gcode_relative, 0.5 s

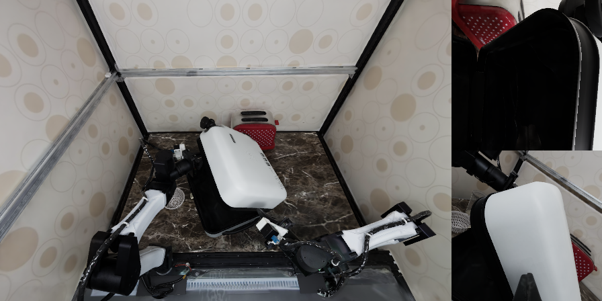R 95 -47 298, 81 58 -7, 52 -66 54, 0. L 352 144 271, 66 -74 -13, 11 -7 99, 0. Camera -131 69 870, 64 -1 -76, -1 -100 0

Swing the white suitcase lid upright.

T1 G91 G1 X51.5 Y-56.9 Z64.4 A10.3 B12.9 C3.1 S0.0
T2 G91 G1 X2.2 Y-7.2 Z9.6 A-0.1 B-0.7 C0.2 S0.0
